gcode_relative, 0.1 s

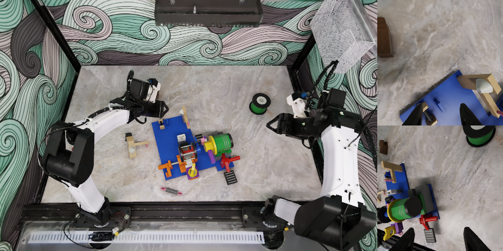R 269 -307 221, 42 41 -81, 0 -89 -45, 58. L 416 107 105, 47 -44 -76, -30 -89 33, 46. Camera -90 0 890, 48 -1 -88, 0 -100 1

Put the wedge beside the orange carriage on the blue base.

T1 G91 G1 X0.0 Y0.0 Z0.0 A0.0 B0.0 C0.0 S57.8
T2 G91 G1 X7.2 Y3.2 Z-4.0 A1.3 B-1.3 C0.9 S46.4
